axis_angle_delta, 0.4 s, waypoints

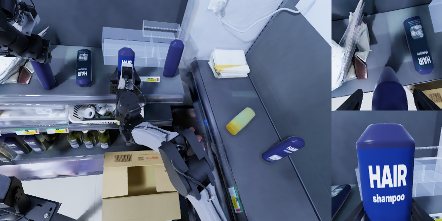R 491 157 178, 94 29 17, 30 -95 -3, 56. L 394 419 231, 50 9 -86, 18 -98 -1, 77. Camera -1 2 698, 58 -4 -82, 21 -96 20

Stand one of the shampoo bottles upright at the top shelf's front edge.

right position: 0.0 0.0 0.2; rotation: -0.90 0.43 -0.08 0.4; gripper: 7.7
left gripper: 1.5
